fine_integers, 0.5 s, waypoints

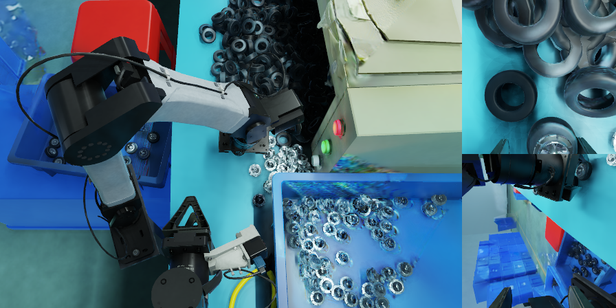R 135 140 178, 33 88 -33, -5 -34 -94, 47. L 288 296 20, 8 31 -95, 92 -39 -5, 52. Camera 142 -8 744, 14 36 -92, 93 -37 0
13453,14002,17787,-19033,2707,-2946,4685,28784,29613,1951,-24208,-15966,-3530,5243

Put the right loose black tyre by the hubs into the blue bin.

13460,13999,17795,-19033,2709,-2948,4800,30102,29344,1642,-26221,-17207,41,5306
